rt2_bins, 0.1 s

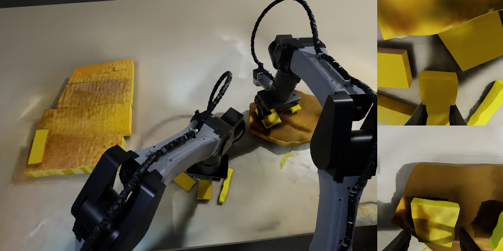R 446 -275 57, 1 0 -100, 26 -96 0, 61. L 287 -58 13, -1 0 -100, -25 -97 0, 29. Camera 23 22 707, 53 -6 -84, -12 -99 0

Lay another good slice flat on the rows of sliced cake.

0 128 128 131 128 128 128 85 128 128 134 128 128 128 182
